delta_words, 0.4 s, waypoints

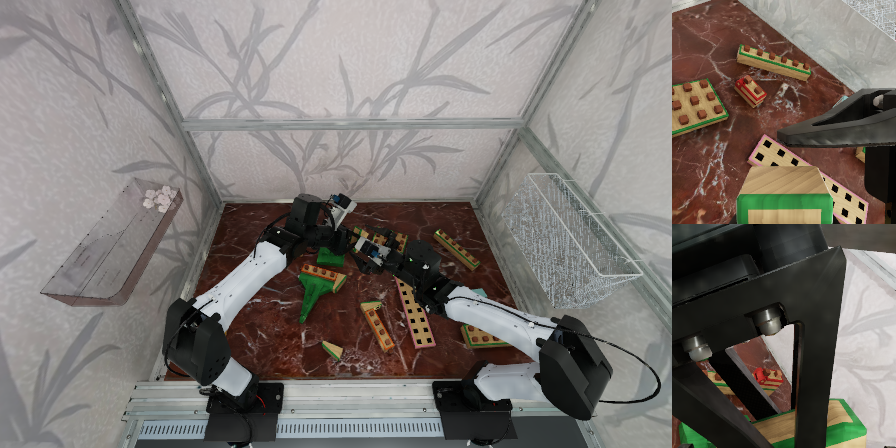R 65 609 446, -72 10 69, 51 -59 62, 84. L 53 604 455, 84 45 30, 49 -40 -77, 31. Camera 886, -1 77 64, 100 1 0

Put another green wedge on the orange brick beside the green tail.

R left 6 down 7 away 6 tipnear 1 close 1 L right 0 close 31
